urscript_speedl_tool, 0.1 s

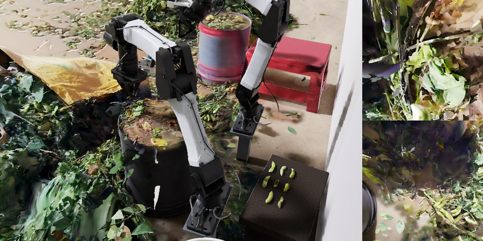R 18 544 1286, -44 88 18, 38 0 93, 94. L -167 661 1032, -3 100 3, 80 5 -60, 9. Camera 1048, 0 60 80, 100 0 0

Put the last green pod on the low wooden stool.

speedl(in_tool([0.000, 0.000, 0.000, 0.00, 0.00, 0.00]), a=5) # right
rq_move(0) # right
speedl(in_tool([0.001, 0.005, -0.004, 0.00, 0.00, 0.00]), a=5) # left
rq_move(234) # left
